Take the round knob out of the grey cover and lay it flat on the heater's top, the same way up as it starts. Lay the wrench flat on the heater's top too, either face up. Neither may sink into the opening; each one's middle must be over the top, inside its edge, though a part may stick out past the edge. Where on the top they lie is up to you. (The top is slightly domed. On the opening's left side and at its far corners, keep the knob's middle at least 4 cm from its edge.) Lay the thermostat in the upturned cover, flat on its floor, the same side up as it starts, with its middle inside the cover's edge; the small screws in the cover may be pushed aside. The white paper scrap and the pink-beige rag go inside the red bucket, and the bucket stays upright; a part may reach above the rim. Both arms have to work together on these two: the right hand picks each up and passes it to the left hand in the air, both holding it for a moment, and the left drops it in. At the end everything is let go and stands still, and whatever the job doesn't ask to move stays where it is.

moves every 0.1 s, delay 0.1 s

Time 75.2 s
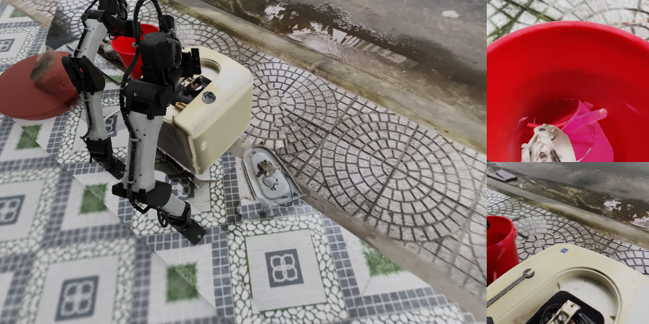C561 R455611406504524597600500496090 L369678532510568573599500487094

L495460461
L496462465
L497476477
L498489486
L499498491
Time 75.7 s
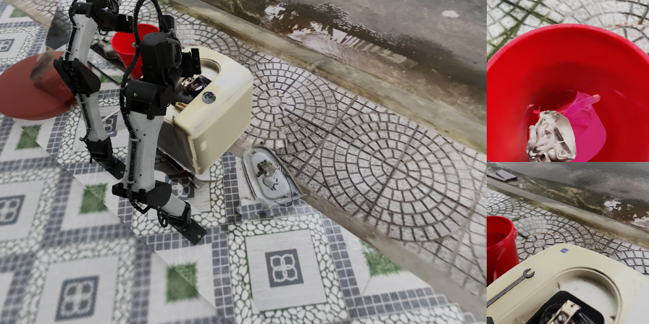C561 R455611406504524597600500496090 L368666522510567573599500487094

L499499493
L499497494
L499497495
L499496495
L500495497
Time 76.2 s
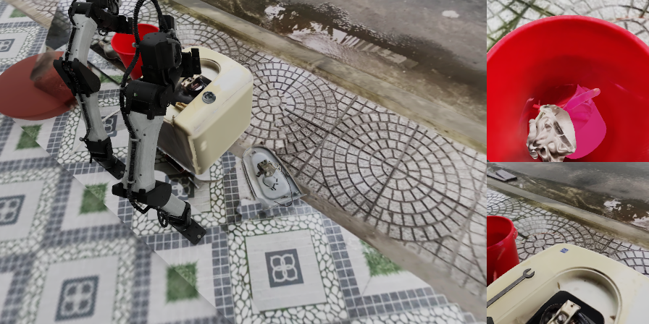C561 R455611406504524597600500496090 L368667521510569571599500487094

L500494497
L500494498
L500494499
L500496500
hold
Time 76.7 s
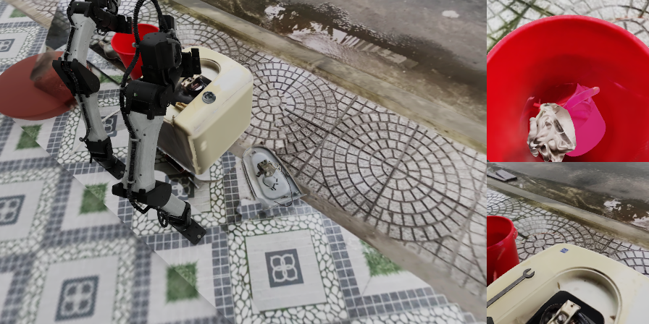C561 R455611406504524597600500496090 L368665520510569572599500487094

L500502501
L500503501
L500503501
L500503501
L500503501
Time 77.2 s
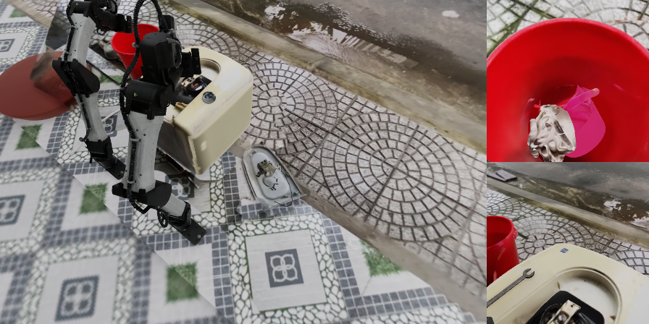C561 R455611406504524597600500496090 L368665520510568572599500487094

L500503501
L500503501
L500503501
L500503501
L500503501
